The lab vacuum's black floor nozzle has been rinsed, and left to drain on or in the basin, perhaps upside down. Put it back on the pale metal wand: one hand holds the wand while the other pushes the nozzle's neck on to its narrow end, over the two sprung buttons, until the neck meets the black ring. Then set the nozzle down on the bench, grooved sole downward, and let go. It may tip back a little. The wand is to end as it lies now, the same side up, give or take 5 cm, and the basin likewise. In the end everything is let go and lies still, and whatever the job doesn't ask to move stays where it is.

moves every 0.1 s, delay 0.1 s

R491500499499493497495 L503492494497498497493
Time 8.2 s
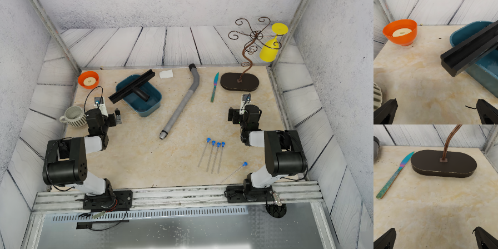C561 R573722395505547588600493498096 L408719390487544589599504512095

R481500498499486493495 L506485487494495495493
R473500497499479490493 L509476482492493492489
R468499496499476489495 L510471482491492491493
R464498495499473489493 L508477481488490490489
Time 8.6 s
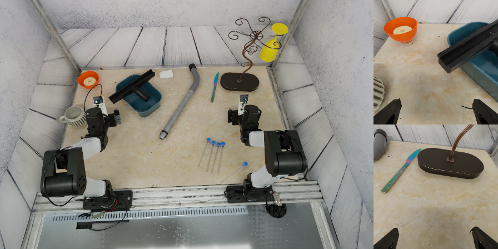C561 R570723395499549587599488508088 L410714386487548587599501514084

R463497495499472488495 L507485478485490490492
R463494496500472488493 L507491477484489490488
R462491497501472488495 L507492479484489490492
R462488499501472489493 L508493484485489490489
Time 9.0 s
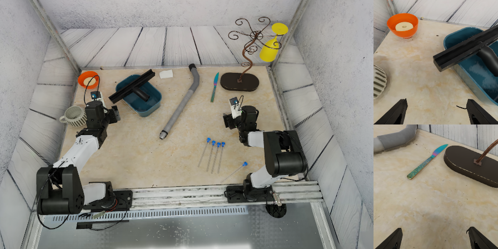C561 R560726391482554582591477535078 L414705382487558580597492522067

R462487500502471489495 L509493488485489490493
R463488499502471489493 L510496493486488490500
R463490498501471489495 L511499497486488491500
R462492496500471489492 L512506502486488491500
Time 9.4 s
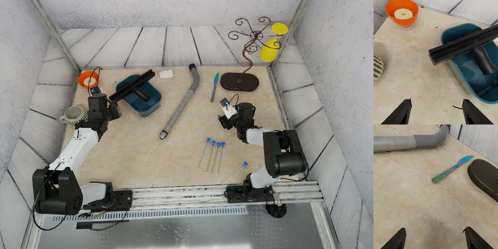C561 R552725391469557577578469554071 L418702382487567573594485530061

R462493496500472489495 L512507506486488491500
R463497494499472489493 L513508511487488491500
R464501492498472488495 L514507515488488491500
R465503491497472488493 L515509518489489491500
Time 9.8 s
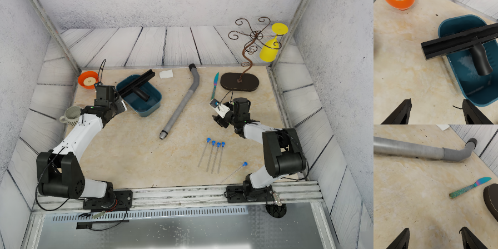C561 R542723391457560568558461571062 L423704386488576563590481540061

R465502491497472488495 L516509519489489491500
R465502491496472489495 L517510519488489491500
R466502490496472489500 L519509519488489490500
R466503488496472489500 L520510518488490490500
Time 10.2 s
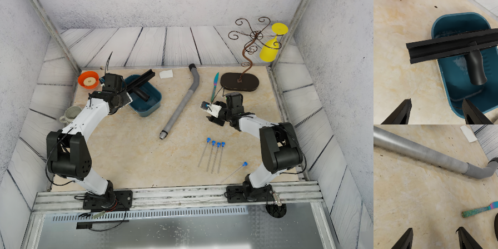C561 R532723390450567555533456584055 L428707395490583555583477550061

R467504487496472489500 L520511516487490490500
R467504486495472489500 L520513515487490490500
R467504486495472489500 L521513515486490490500
R468503485495472489500 L521514514486490490500
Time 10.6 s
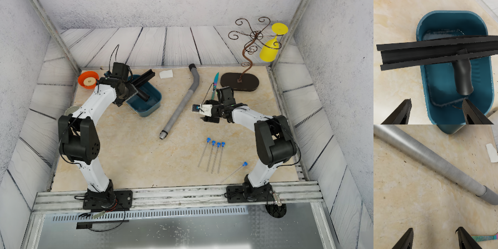C561 R523723389446574541506455589054 L434709404494588547576473559061

R469503484495472489500 L521514514485491490500
R470504483494472489500 L521514512485491491500
R470504483494472489500 L520515511484491491500
R471505482494472488500 L518515506485492492500
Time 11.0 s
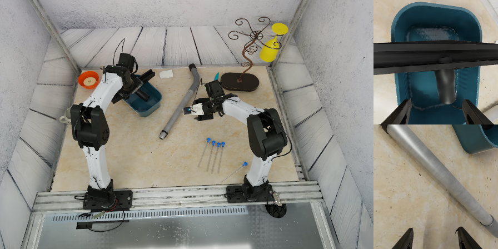C561 R513723388446580526478457588054 L439711413500592539568471567061

R472505481493473488500 L515514501485493493500
R474505481493473487500 L509512493488495496500
R476506481493474486500 L505509489490496498500
R479507480493474486500 L502508486492498499500
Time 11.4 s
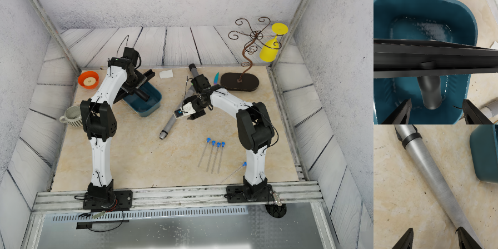C561 R501722387451586510449462578054 L443714418505595532562472574061

R480507479493474485500 L502506489494498500500
R483507479493475485500 L502506492495499500500
R487507480493478486500 L502506492495499500500
R492507480493481487500 L502505494496499500500
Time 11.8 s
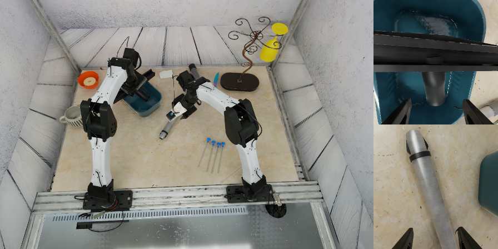C561 R492723386459591499429469563054 L444714416505595529561474575061

R499507481493487490500 L501504496
R501506482494489491500 L500503498
R501505483494490492500
R497504486495490492500
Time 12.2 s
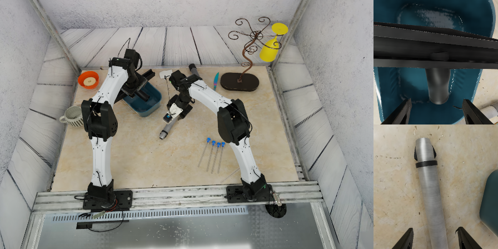C561 R490723384465594494421474555054 L444715415505596527560476576061

R495505486495490492500
R496506485494490492500
R497505485494490492500
R501505485494493493500
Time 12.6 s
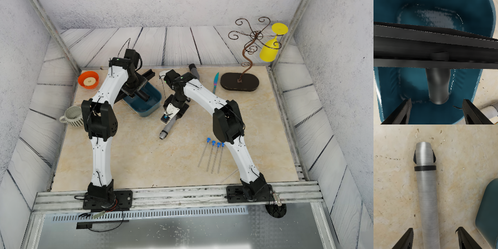C561 R486723384469595492415477548054 L444715415505596527560476576061

R504505485494495494500
R506505485494497495500
R505504488495497496500
R504504489495498496500
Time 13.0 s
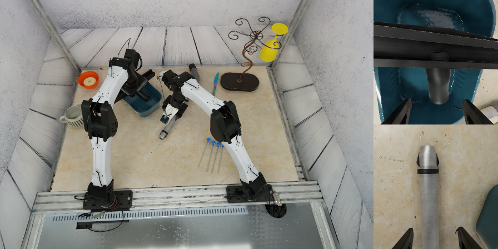C561 R486724383472595490414479546054 L444715415505596527560476576061

R503504490495498497500
R503504491496498497500
R502503492497499498500
R501501495
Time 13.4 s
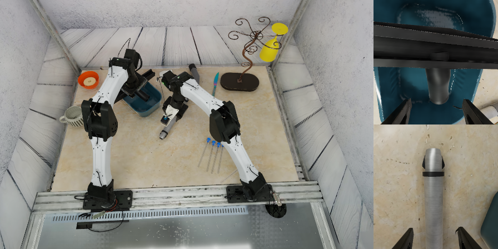C561 R487725381475596486413483545054 L444715415505596527560476576061

hold
hold
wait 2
R496510498 L502510504
R494518496 L502519506
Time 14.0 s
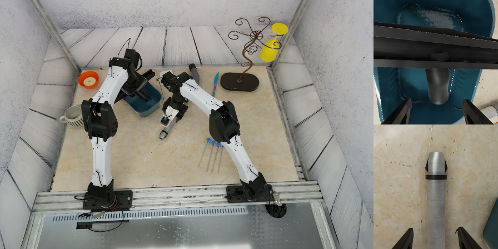C561 R487725380475596486412484545054 L444715415505596527560475576061

R492521495 L502523507500501501500
R490518497 L502525505
R489513501503502502500 L501523503
R491511503503502502500 L501521501
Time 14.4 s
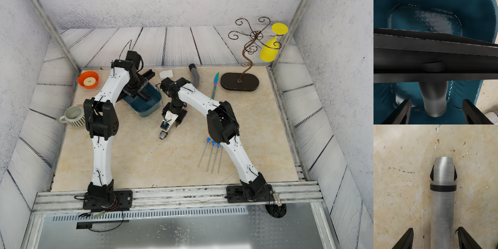C561 R487732377477596483411487544054 L445720418505596528560474576061

R492508504503503502500 L500518500
R493507504502503502500 L500516499
R494508502502502501500 L500515499
R495508502 L500516498
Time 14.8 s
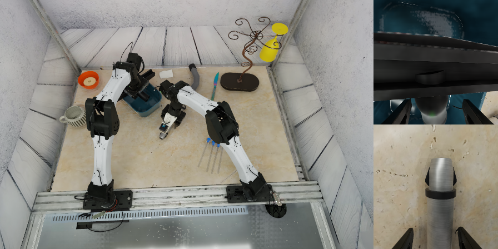C561 R485735378476596485412485545054 L445724420506596529560474576061

R495510500 L499517498
R496508501 L499515497
R497506501 L499512496
R498504502 L499509495
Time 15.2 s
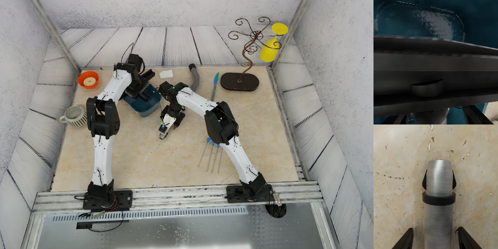C561 R484736377475596485412484544054 L445726420506596529560474576061

R499504502 L499508494
R499504501 L499508494
R500504501 L498508494
R500504501 L499506495
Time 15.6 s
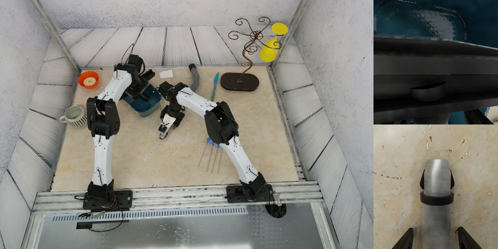C561 R484737377475596486412484545054 L445727420506596528560474576061

R500503500 L499503497
hold
R500501500500501500460 L500499500501500500460
R500500500500500500460 L500498500501500500460
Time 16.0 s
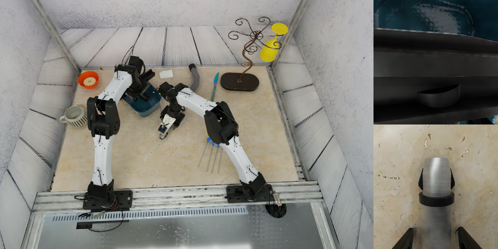C561 R484738378475596486413484546035 L445729419505596527560476576042

R500500500500500500464 L499497500501500500460
R500500500499500500470 L499497500500500500465
R500500500499500500470 L500497500500500500465
R500500500500500500470 L499497500500500500465
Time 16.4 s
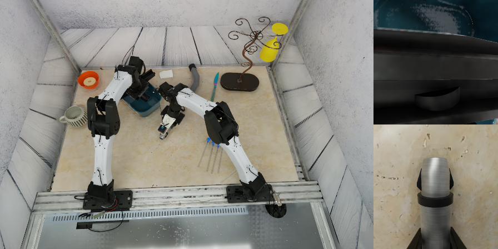C561 R483738378475596487413484546031 L445729419505596527560476576036

L499497500
L500497500
L500497500
L500497500
L500497500
L500497500
L500497501
L500497501
L500497501
L500497501
L500498501
L500498502
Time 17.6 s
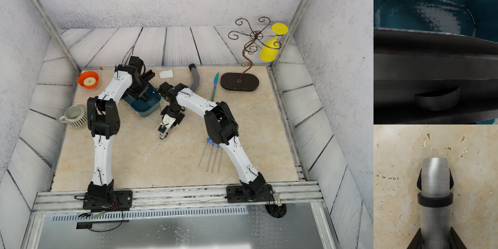C561 R483738378475596487413484546031 L445729418505596526561476576036

L500498502
L500487502504500499490
L500476503506500499490
R501498499500500502490 L501466504508500498490
R501496499500500503490 L501456504511500498490
R502492498500500507490 L502453499514503498490
R503488498501500512490 L503455494515506499490
R504483497501499516490 L505464486518512501490
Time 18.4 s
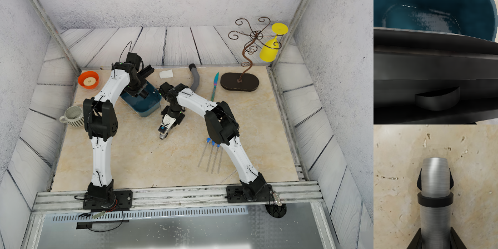C561 R484738378472595488413480545031 L445718417506594533562470573036

R503477495500498519490 L509470485521516503490
R502472495499499521490 L511474484523519504490
R501466496499500524490 L512471489526520504490
R501463496498501526490 L512468493528520503490
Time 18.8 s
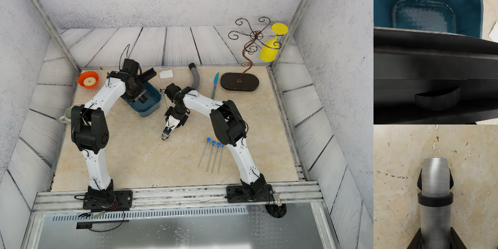C561 R486736376461591489415468542031 L447714406509590543574465557036

R501460496498501526490 L511467493529520503490
R502461496498502526490 L512466492529521503490
R503462495498502526490 L513466491529521503490
R505462494498502526490 L515466490529522503490
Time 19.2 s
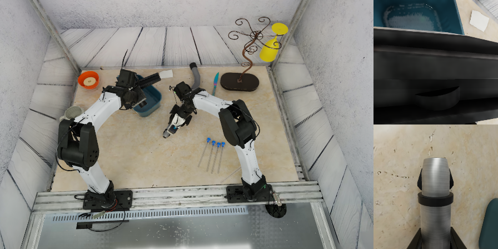C561 R488730376444582490423452541031 L449709398514581556585461535036

R505461493497502525490 L516465489528523502490
R506461493497501525490 L517465488528523502490
R507462492497501525490 L517465486528523502490
R508463491497501525490 L518465484528523502490
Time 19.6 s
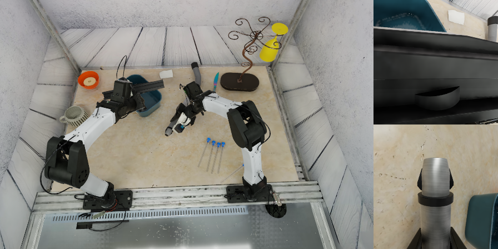C561 R490725376429570491434437540031 L451703390523571567592462509036

R509462490497501525490 L519465483528524502490
R509462490496501524490 L519465483529524501490
R509462489496501524490 L519465482528524501490
R509461489496501525490 L520466481528524501490
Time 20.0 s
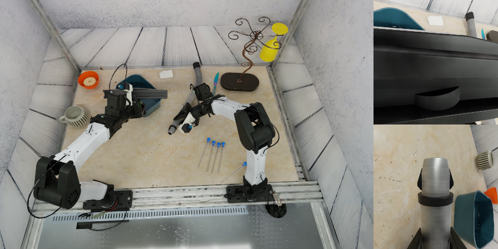C561 R493720375417555492447425540031 L453699382534560573593467484036

R510461488496501525490 L522466481529524501490
R511462488496501525490 L524468481529524501490
R511463488496501525490 L525470480529525501490
R511464487497500525490 L526470480529524500490
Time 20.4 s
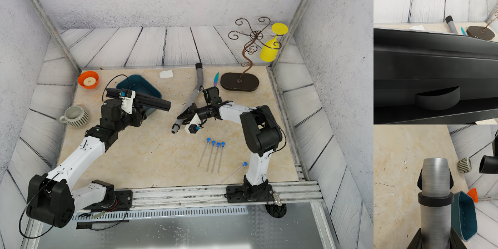C561 R497715373408538495463416540031 L457694374546548574589477460036

R512464487497500524490 L526471480530524500490
R512465486497499524490 L528472479530524499490
R513466485497498524490 L529472479531524499490
R513467485497498522490 L530473478531524498490
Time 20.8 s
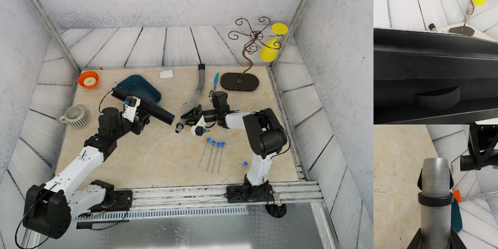C561 R501711371402519498482410539031 L463693368559537572579490440036

R512469485497497521490 L530472477532524498490
R508476488497496515490 L529471476532524498490
R505481490497496510490 L529471475532524497490
R503484491497495506490 L528470474532524497490
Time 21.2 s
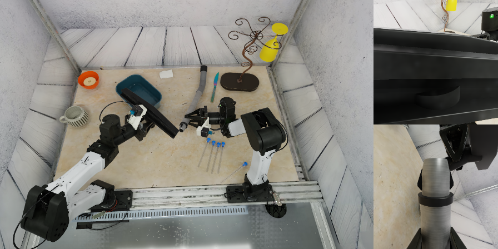C561 R503707370400505500495409540031 L470692363571527565567504426036

R502487490497495504490 L527472473532524497490
R502491490498495502490 L527475472531524497490
R502492489498495502490 L526478470530523498490
R502494490498495501490 L526480469530523498490
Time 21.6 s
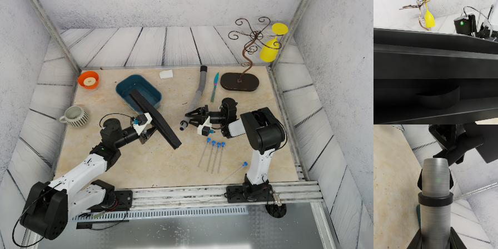C561 R504705370400502500498409542031 L478688356584515553548524416036

R501494492499496501490 L524480468530523498490
R500495494 L523482468530523498490
R500496497 L522483467529523498490
R500497498 L522484466529523498490
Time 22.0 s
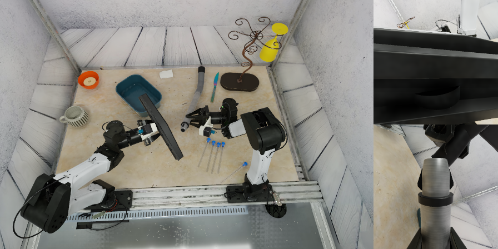C561 R504704368400501496497410543031 L486686349593507537530544416036

L521486466528523498490
L520486467528523498490
R500501502 L520484467528523498490
R499501503 L520482468529523498490
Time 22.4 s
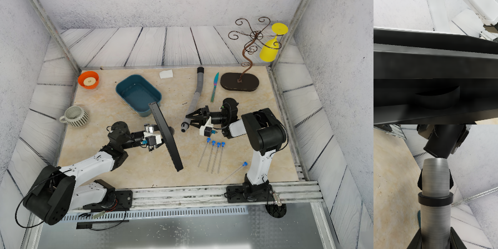C561 R504704368400501495497410543031 L492687342598506521514559420036

R499501503 L520480470528522497490
R500501503 L514483477522517497490
R500501503 L512492484517514498490
R500501502 L511498490515513498490
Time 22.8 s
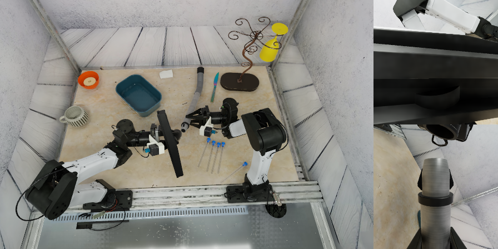C561 R504704368400501495497410543031 L498683336600504504500575434036

R499501502 L510502496511510499490
R499500502 L507501499508508498490
R500500503 L504497500507506496490
R500500503 L503495501506505496490
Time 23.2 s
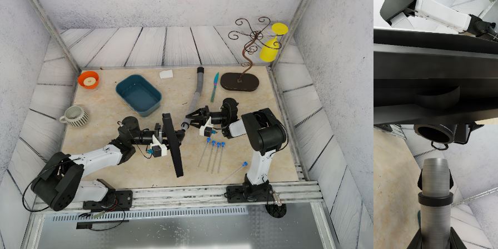C561 R504704368400501495497410543031 L500686336600507498494579439036

R500500502 L502494502505505496490
R500500502 L502493503505504495490
R500500502 L501492503505504495490
L501492500504503496490
